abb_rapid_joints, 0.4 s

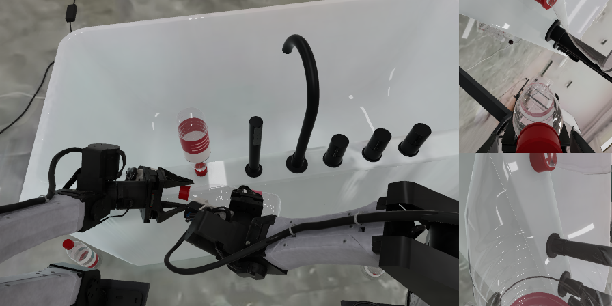R joints 74 106 56 -13 51 -21, 228 21 633, 82 7 -56, 57 -17 81, 60. L joints -6 71 17 6 56 -79, 225 144 657, 30 -86 -42, 60 -17 78, 55. Camera -84 -4 1285, 56 8 -83, 9 -100 -4
T_ROB_R: MoveAbsJ [74.4,106.4,56.0,-12.8,51.3,-21.0], vmax, fine, tool0;
T_ROB_R: g_MoveTo 59.8;
T_ROB_L: MoveAbsJ [-6.2,70.6,17.4,5.7,55.9,-79.3], vmax, fine, tool0;
T_ROB_L: g_MoveTo 54.8;

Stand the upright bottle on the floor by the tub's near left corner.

T_ROB_R: MoveAbsJ [74.5,106.4,55.9,-12.8,51.3,-21.1], vmax, fine, tool0;
T_ROB_R: g_MoveTo 49.2;
T_ROB_L: MoveAbsJ [-6.2,70.6,17.4,6.2,55.5,-79.6], vmax, fine, tool0;
T_ROB_L: g_MoveTo 29.5;
